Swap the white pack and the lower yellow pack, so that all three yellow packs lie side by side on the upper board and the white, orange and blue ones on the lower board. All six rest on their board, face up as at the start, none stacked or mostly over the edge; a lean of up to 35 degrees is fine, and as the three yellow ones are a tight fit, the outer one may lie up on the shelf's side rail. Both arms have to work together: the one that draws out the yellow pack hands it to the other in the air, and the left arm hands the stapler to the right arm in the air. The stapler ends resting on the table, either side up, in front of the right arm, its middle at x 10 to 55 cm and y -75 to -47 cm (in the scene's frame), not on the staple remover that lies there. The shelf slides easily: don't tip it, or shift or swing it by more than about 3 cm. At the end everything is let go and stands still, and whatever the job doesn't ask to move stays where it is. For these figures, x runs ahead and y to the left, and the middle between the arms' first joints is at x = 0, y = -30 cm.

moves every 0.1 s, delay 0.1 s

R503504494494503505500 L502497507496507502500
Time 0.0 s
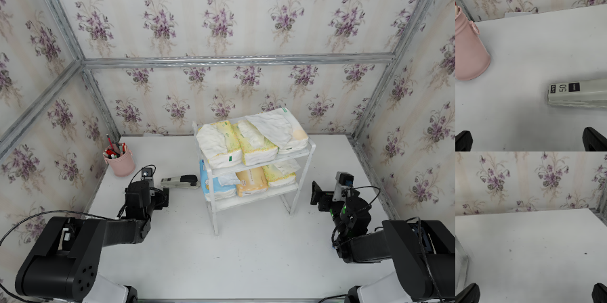C547 R581670377502517599600506497094 L425681380483547587598518509094

R506508488487506510500 L504495514492515504500
R508510483482508514494 L506492521490521506493
R510513480479511516494 L508491523489525507493
R508521478475512517494 L512498518487528508493
R507526474472512517500 L513506513484529508500
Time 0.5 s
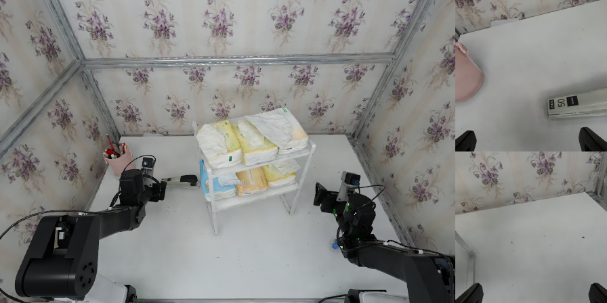C547 R583670373505529596598517490088 L425677387495552585597523492087

R504525470471512517495 L513508509484529508494
R501523467471512517500 L512508507484530507500
R496520464472512517495 L512508504485530507494
R492518462472511516500 L511508502485530506500
R488514460472511516500 L511508498485530506494
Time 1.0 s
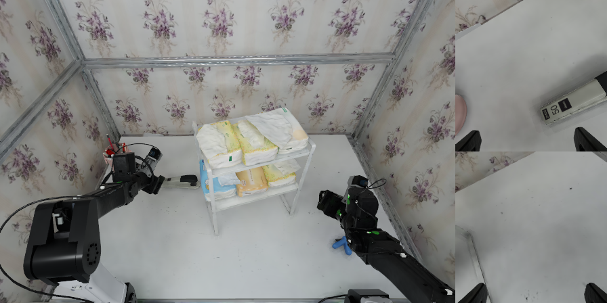C547 R583675363507556582590532471081 L427677394515565574586528458078

R486510459472511515500 L510508495485530505500
R483507457472511515494 L509508492485530505494
R481505456472511515494 L508508489485530504500
R478503455472511514495 L508507487485531504495
R474501455472511515500 L507506484486531503500
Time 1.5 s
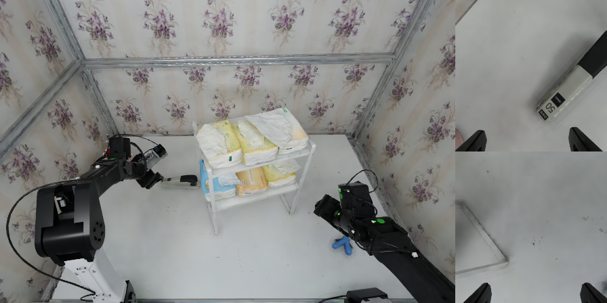C547 R575676351500579561579537452075 L429678397530577556565527429070

R471500456471510514500 L507506483486531503500
R469499456471511514500 L507506481486530503500
R468497457471511513500 L508507482486530502500
R467495458471511512500 L508508482486529502500
R477496467478509508500 L507507482488522500500
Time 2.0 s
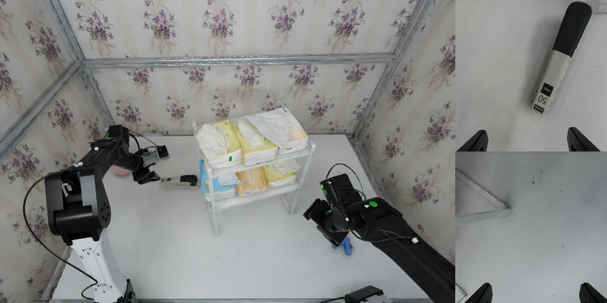C547 R562674340490592538569534436073 L429678397538585537537522410068

R476495467478509507500 L507509486489520500500
R474493467478509507500 L508510490490520500500
R476492472480508506500 L507508495492517500500
R474491471480508506500 L507514498492517501500
R472490469478509506500 L509518500492518502500
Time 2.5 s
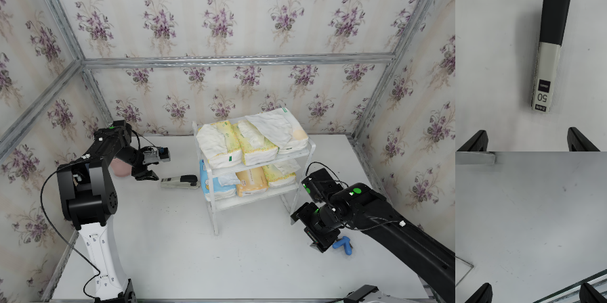C547 R549672330480597514559523423073 L429681399541589520512517402068

R474490471480507506500 L509517502493516502500
R473488471480507506500 L508514495492511501500
R475488471480507505500 L506507488492507500500
R475488472481506504500 L504502487494504499500
R482490477484506503500 L503501489495502499500
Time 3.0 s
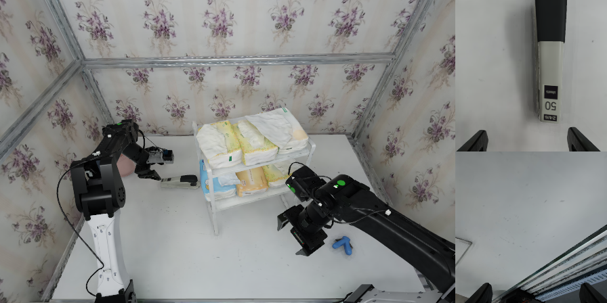C547 R537668323471596497553513416073 L431686403541590513497515401068

R486492480486504502500 L503502489495502499500
R489492482489503501500 L503502489494501499500
R489492484490501500500 L503502491495501499500
R491493485491501500500 L502502494496501499500
R493494487492501500500 L502502497
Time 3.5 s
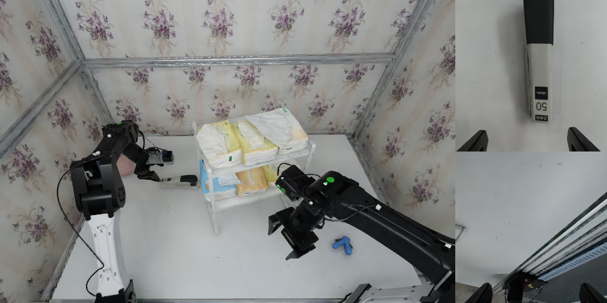C547 R530666319466593487549506413073 L431686400541591509496512401068

R495495488493500500500 L501501499
R495495488493500499500
R494494488493500499500
R496495489494500499500 L501500502
R499496490495500499500
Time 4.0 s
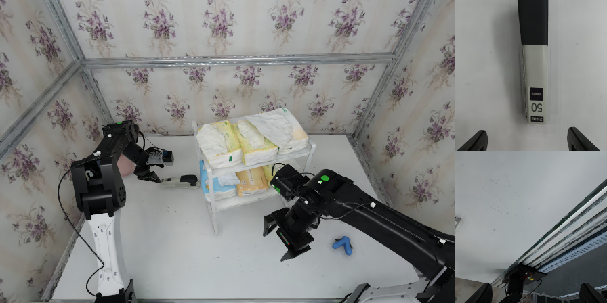C547 R526664317464592483549503413073 L431686400542591507495510401068

R502498491495500498500
R502498492496500498500
R502498492496500498500
R502498492496500498500
R502498494497500498500
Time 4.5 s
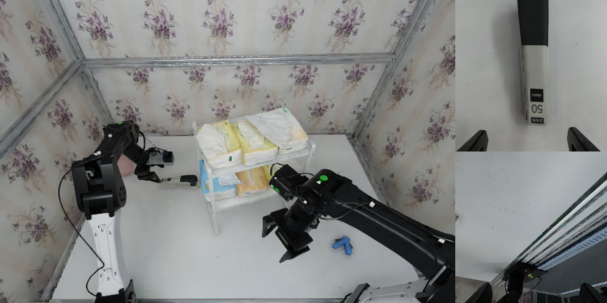C547 R526664316464591482549502413073 L432686400542591507495510401068

R502499496
R502500497
hold
hold
hold
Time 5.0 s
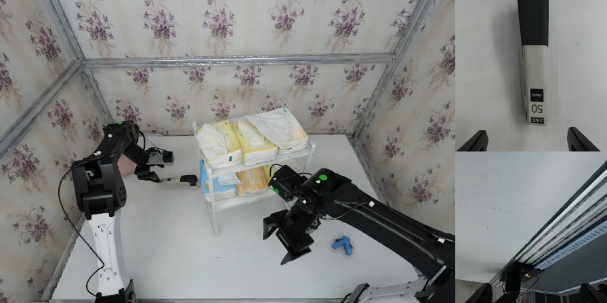C547 R526663315465592479549499413073 L432686400542591507495510401068

hold
L507512498495498500500
L515525495490497500500
L514525495490497500500
L513527496492499501500
L508525500495499501500
L504522499497499501495
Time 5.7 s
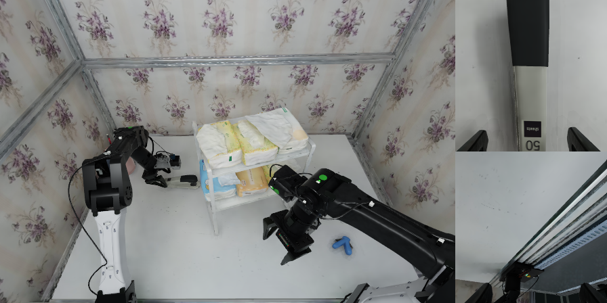C547 R526663314465592479549499413073 L437694399543591499495502400068

L501522497497499501495
L500516494497499501500
L500512494497500501500
L500509494497500501460
L500508494497500501460
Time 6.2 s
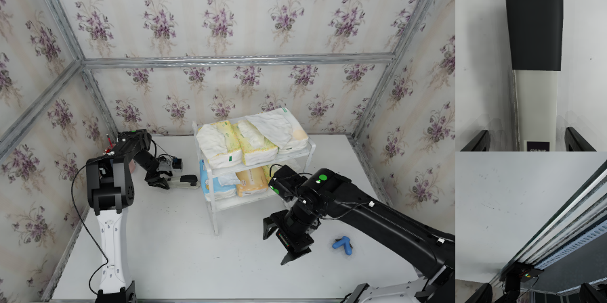C547 R526663314465592479549499413073 L438699399543590499495501400063

L500506494497500501460
L499506494497500501474
L500506494497500501474
L500506494497500501474
L493494488497499502490
L486482482497499502490
L482477469496498504490
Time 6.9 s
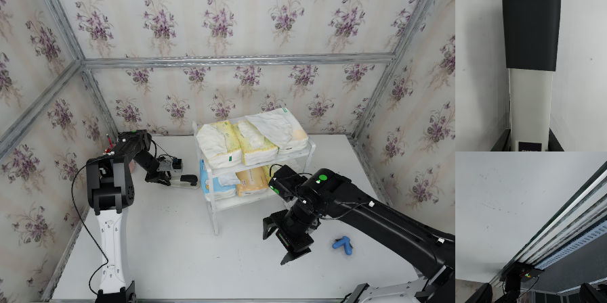C547 R526663315465592480549499413073 L438699399543590499495501400026

L481471459495496506490
L481468459496495507490
L488464462499494508490
L495462465501494507490
L501461463502493506490
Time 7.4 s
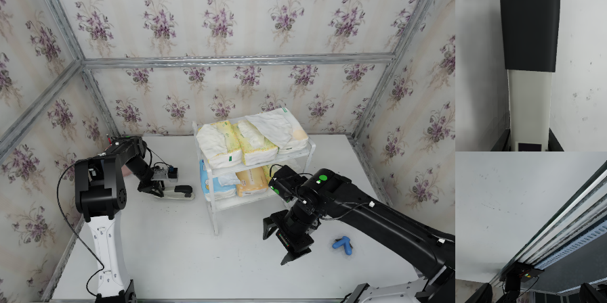C547 R526663314465592480549499413073 L433697383536593489499489401026

L502463476504494504490
L505466476505494504490
L508470474505494505490
L509471464503493506490
L508471474504494505490
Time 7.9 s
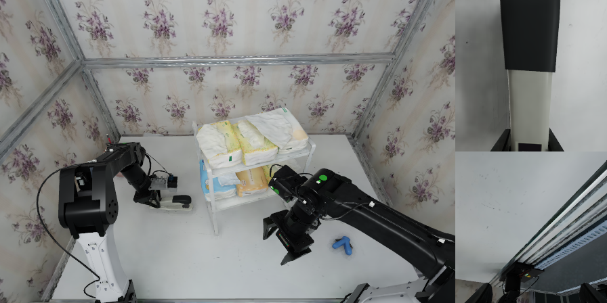C547 R526663314465592480549499413073 L434692369530595488505486401026

L507472476505493504490
L508475473505492504490
L510477463503492505490
L509477472504494504490
L509479473505491504490
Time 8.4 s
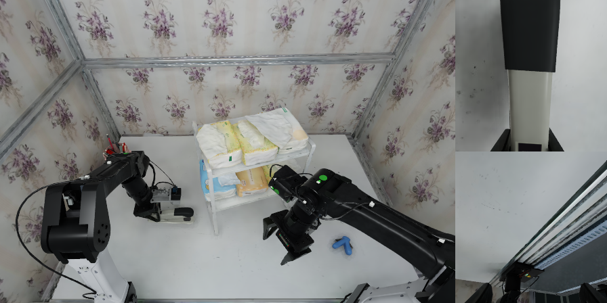C547 R526663314465592480549499413073 L437688354523596487513484402026

L509482470504487505490
L511484462503485506490
L510483474504487504490
L513484477505487502490
L517487475505486501490
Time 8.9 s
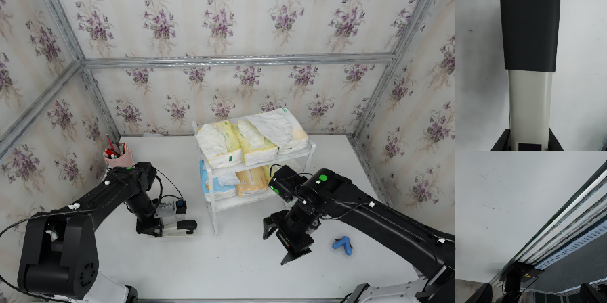C547 R526663314465592480549499413073 L442684339516598489524485404026

L522488468505486501490
L518487478506488500490
L521487484508490498490
L526489485508492496490
L534490481510495495490
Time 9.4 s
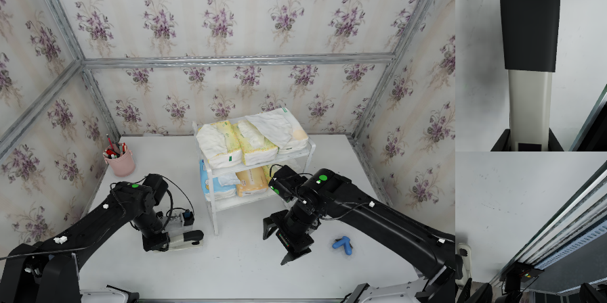C547 R526663314465592480549499413073 L449683327514599492534488407026

L529489488510496494490
L533489494510493492490
L537489498510490491490
L546488497511491489490
L539487501511491489490
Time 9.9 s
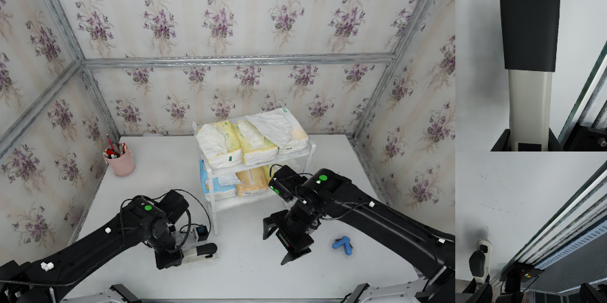C547 R526663314465592480549499413073 L461683316515599496533491406026

L540486504511488488490
L543486504511487488490
L550485502511487487490
L544485505510488487490
L545485507511485486490
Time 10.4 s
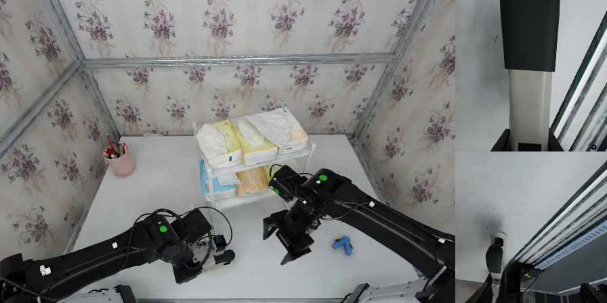C547 R526663314465592480549499413073 L474683310520598502537494407026

L549483508512482485490
L556481505513481483490
L550480508511483483490
R497504501 L549477505511487483490
R493508502501501501500 L550474500511492484490
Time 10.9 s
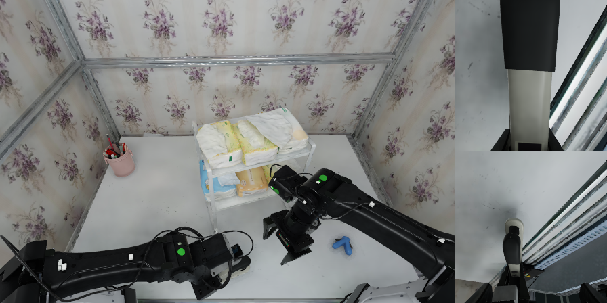C547 R526664314465592480549499413073 L486686304523597510547498412026

R491511503502501502500 L554472493511496485490
R491510504502502502500 L551471494510498485490
R491513502501501502494 L539472504509496485490
R491516499501501501494 L529473512508494485490
R493513498 L523474515507494486490
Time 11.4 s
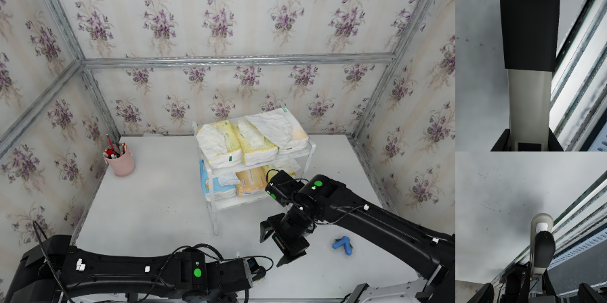C547 R524668314464591480549500413069 L495685297525596514546501411026

R493512499 L522474514507495487490
R493511500500501501500 L522474514506497487490
R494513499 L522475513506497487490
R495509500 L521476511506498488490
R495508500 L516480509504498490490
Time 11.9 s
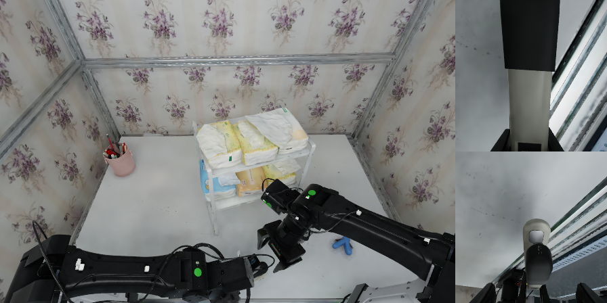C547 R523673312465591479550500413068 L498683299529594518548502413026

R495508500 L509487506503499493490
R496510500500501499500 L503494503501499497490
R496510500
R496510500 L498502500
R497509500 L498502499
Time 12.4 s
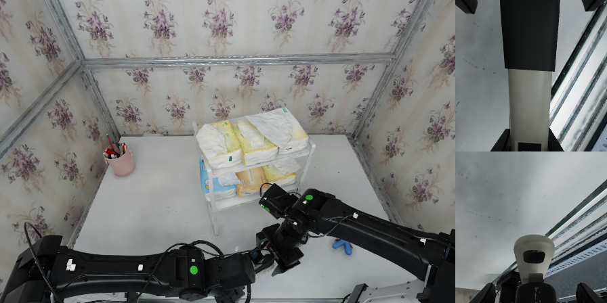C547 R522676311465591479550500413068 L501679301536591521550500413026

R497507501 L499502499
R498505502 L499502499
R498504502 L499502499
R499504501 L499502499
R500504501 L499502499
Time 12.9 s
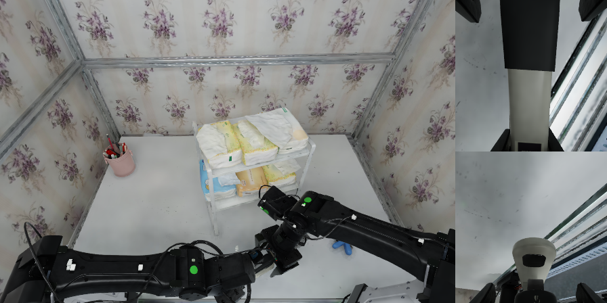C547 R521677311464591480549500413068 L501679301536591521550500413026

R500504501 L499502499
R500503501 L499502499
L499502499
hold
hold
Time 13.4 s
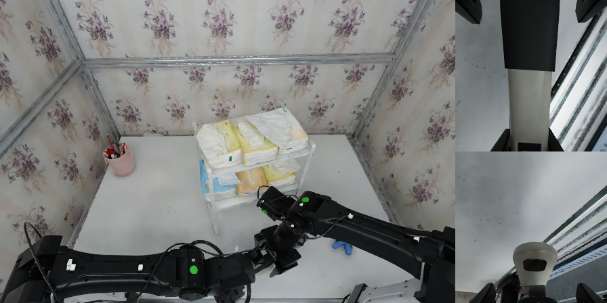C547 R521678311465591479549499413068 L501679301536591521550501413026

hold
R500500500499500500460
R500500500499500500460
R500499500499500500460
R500499500500500500471
R500499501500500500471
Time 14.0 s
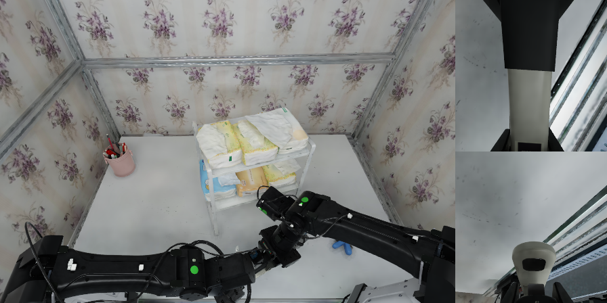C547 R521678311465591479549498413029 L501679301535591521550501414026

R499499501500500500471
R499499501 L500500499500501500526
L500500499500501500526
R499498501 L500500500500500500523
R498496500 L497502499
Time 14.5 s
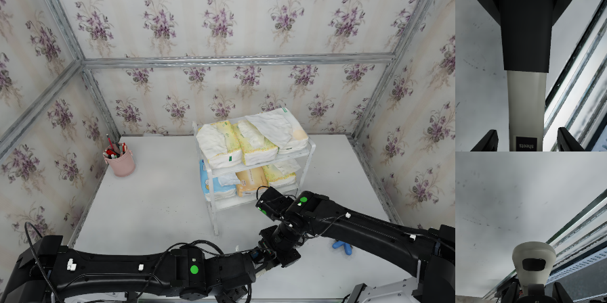C547 R522679311467592479549498413029 L502678301537591521550500414051

R497495499 L496503499
R497495499 L496503499
R511496504501497503490 L489497497500500504500
R526496509501494503490 L482492496499500507500
R535497511501492503490 L478486495499500508500
R540501512502494503490 L486480500502500504506
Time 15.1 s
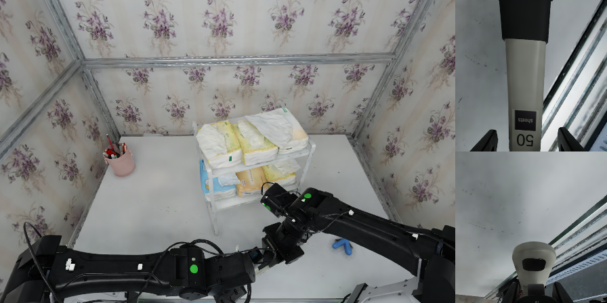C547 R525678314466592480549499413029 L500677301534592521550501414051

R541506510501496502490 L493479503505501502506
R541507511501499502490 L498480506507501501500
R529505506 L499485506507502501500
R527505508500499502490 L501489511510503503505
R529506510500500502490 L502492517513504506505
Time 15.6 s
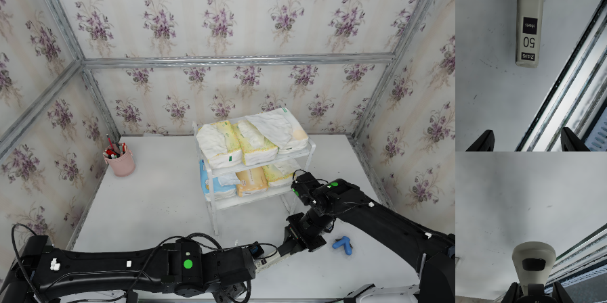C547 R540680322465592484545502411029 L500670302534591524550504413057

R536508515499502501490 L505492521516504507500
R529508510499501500490 L505495519514504507500
R527509510497500500490 L506497521514504508506
R528508513497500500490 L509497523516504508506
R533508519497502500490 L512496526517504508500
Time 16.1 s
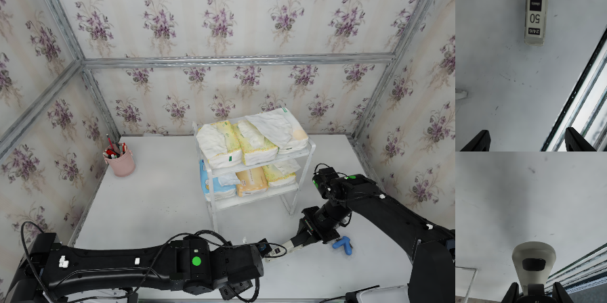C547 R553682330462592488539504408029 L503667308531588536545520413065

R527505517 L510497523515503507500
R526503518499500500490 L511495524515503506506
R527504518498500500490 L512494526516503506506
R532506522496502500490 L514494529518502507500
R526505515496501499490 L511495524515502506500
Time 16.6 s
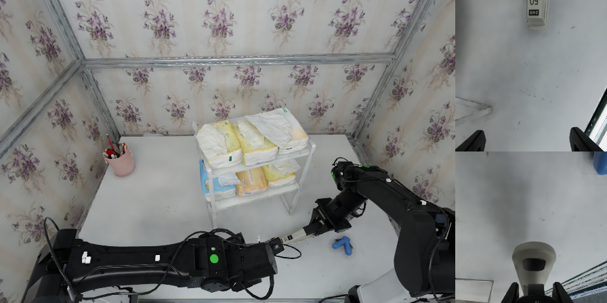C547 R563684338461592489533503406029 L508666314528584547538535414072

R526505514496500500490 L511495524515502506507
R527505513496500500490 L512493526516502506507
R531507517495501501490 L515493529517501507500
R526506512495501500490 L512495524515501506500
R525507511495500501490 L511494523515501506506
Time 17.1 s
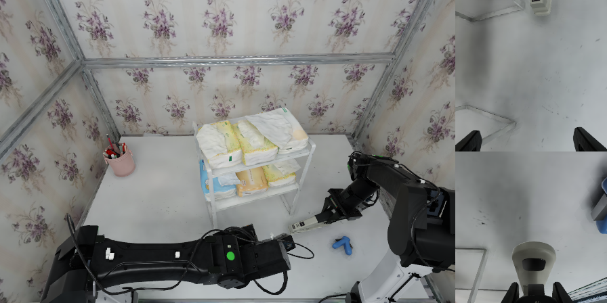C547 R577687350461592491526502404029 L514665322524576560531553421078

R526507510495500501490 L511493524516501507506
R530508514495501502490 L515492527517501507500
R525507509495501502490 L512494523514500506500
R524508509495502501490 L512493524515500507506
R523510510495503501490 L514491525517501507506
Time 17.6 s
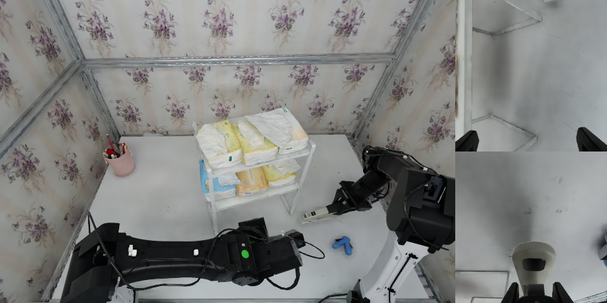C547 R588689359460591493522502402029 L519663328521569570525565428083

R526512512496504502490 L516491526518501508500
R523517510497503501490 L520490529521501510500
R518520507498502501490 L523487532524500511500
R507522499497500501490 L526485532525500512505
R501522494496499502490 L526485531525499513505
